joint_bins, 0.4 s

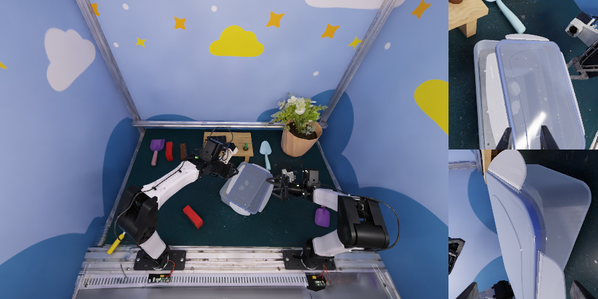R joints -5 87 32 1 -65 44, 294 -175 96, 33 87 -36, -21 -30 -93, 74. L joints -34 94 73 -28 25 -7, 322 1 178, 25 -68 -69, -63 -65 41, 21. Camera -121 65 880, 63 -2 -78, -1 -100 2

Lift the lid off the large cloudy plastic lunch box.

134 133 127 148 130 144 214 117 155 177 84 98 129 56
